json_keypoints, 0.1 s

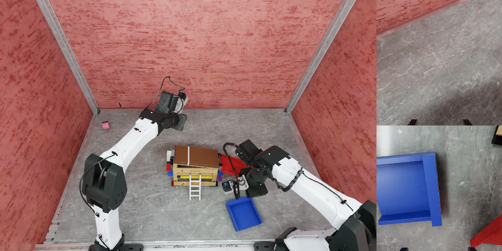R 194 -187 136, 2 3 -100, 98 18 3, 48. L 479 71 221, 62 -33 -71, -47 -88 1, 34. Camera -101 51 885, 63 -2 -77, -1 -100 1
{"right": {"points": [190.9, -191.3, 256.2, 160.3, -193.4, 135.3, 227.1, -181.2, 137.3]}, "left": {"points": [404.6, 111.0, 306.0, 466.5, 47.2, 221.0, 491.7, 95.0, 220.6]}}

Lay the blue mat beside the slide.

{"right": {"points": [189.2, -182.7, 243.0, 157.3, -189.5, 122.7, 222.9, -173.5, 123.3]}, "left": {"points": [420.5, 132.1, 288.1, 485.3, 74.7, 200.6, 507.3, 125.2, 201.0]}}
